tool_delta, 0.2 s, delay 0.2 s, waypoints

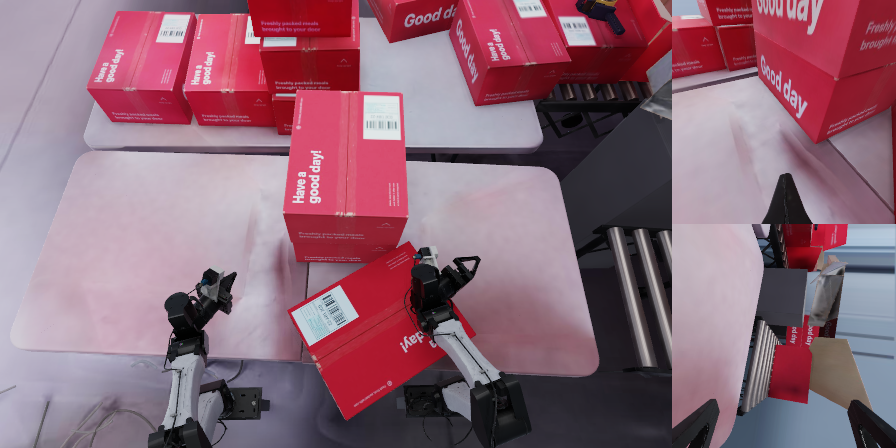R 367 1031 348, 80 19 57, 15 -98 12, 94. L -278 1056 332, 47 28 84, 88 -1 -48, 0. Camera 1248, 1 91 42, 100 -1 0

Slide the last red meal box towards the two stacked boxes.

R521491472504519498500 L499500500500500501500
